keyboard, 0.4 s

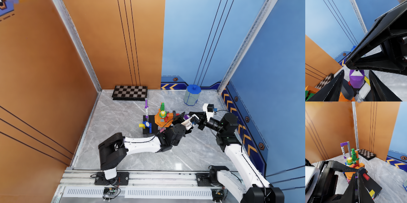R 217 602 407, -83 2 55, 55 9 83, 5. L 198 637 411, 53 10 84, 71 49 -51, 56. Camera 897, -1 77 64, 100 1 0

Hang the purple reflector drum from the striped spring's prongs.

R> x5 L> x40
